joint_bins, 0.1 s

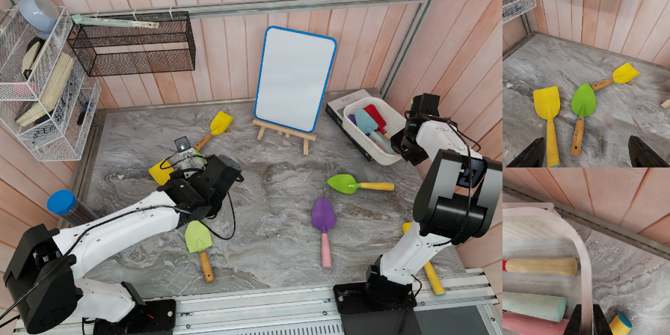R joints -23 100 72 -35 12 41, 373 -494 113, 32 -35 -88, -89 -43 -15, 7. L joints -51 83 58 -27 -56 -53, 323 132 211, 86 27 -44, 34 -94 9, 70. Camera -116 1 846, 55 -2 -84, -8 -100 -2

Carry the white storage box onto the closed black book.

128 129 128 127 129 130 0 130 124 126 123 127 125 210
